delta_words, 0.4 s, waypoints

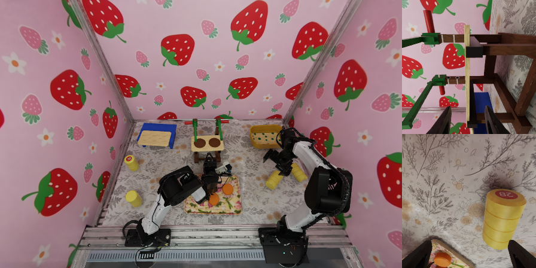R 381 792 423, -14 99 7, 71 15 -69, 94. L 42 786 485, -5 0 100, 0 100 0, 42. Camera 893, 0 77 64, 100 0 0

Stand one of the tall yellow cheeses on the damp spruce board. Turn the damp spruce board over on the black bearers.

R right 21 up 4 near 24 tipnear 3 cw 2 tipright 6 open 1 L right 0 tipaway 0 close 1
